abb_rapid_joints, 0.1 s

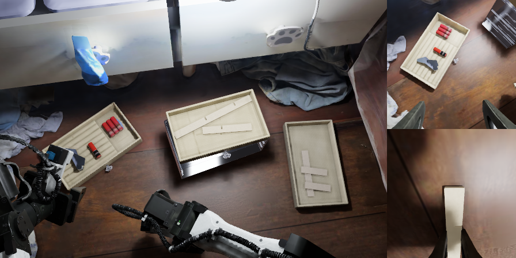R joints 54 111 69 -47 -1 -23, 200 26 14, 0 1 -100, 97 -23 0, 17. L joints 16 78 67 -54 23 40, 321 272 190, 48 -28 -83, -50 -87 0, 70. Camera 143 26 967, 32 -5 -95, -14 -99 0
T_ROB_R: MoveAbsJ [53.8,111.4,69.4,-47.5,-0.5,-22.9], vmax, fine, tool0;
T_ROB_R: g_MoveTo 17.5;
T_ROB_L: MoveAbsJ [15.7,78.3,66.8,-53.6,23.5,40.2], vmax, fine, tool0;
T_ROB_L: g_MoveTo 69.7;

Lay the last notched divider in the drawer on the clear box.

T_ROB_R: MoveAbsJ [53.6,107.2,73.7,-57.1,-0.5,-23.1], vmax, fine, tool0;
T_ROB_R: g_MoveTo 11.4;
T_ROB_L: g_MoveTo 70.3;
